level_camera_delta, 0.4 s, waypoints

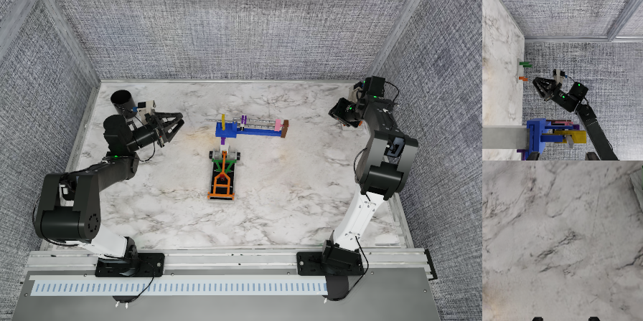R 355 822 652, -27 79 55, 86 45 -23, 29. L -176 702 531, 83 2 55, 2 -100 0, 28. Camera 923, 2 87 48, 100 -2 0

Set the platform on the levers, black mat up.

R568510540528476444499 L499499500500501499501
